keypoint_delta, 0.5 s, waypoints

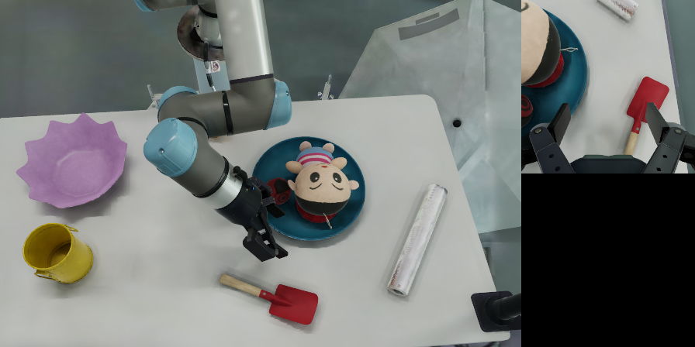R 44 763 262, 58 79 -18, 2 -24 -97, 88. Camera 887, 0 89 46, 100 -1 0

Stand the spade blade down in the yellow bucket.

R399583440560453481481504488
